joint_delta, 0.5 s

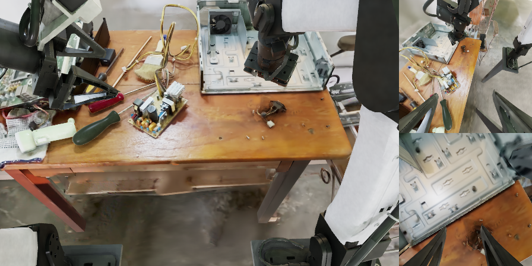R joints 10 109 75 -36 17 38, 426 -198 69, 38 -22 -90, -51 -86 0, 57. L joints 9 74 69 -74 54 75, 249 129 251, 24 -78 -58, -95 -31 2, 91. Camera -82 0 548, 58 -4 -81, -4 -100 2

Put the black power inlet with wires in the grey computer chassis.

R510439404496525598501 L500500500500500500501
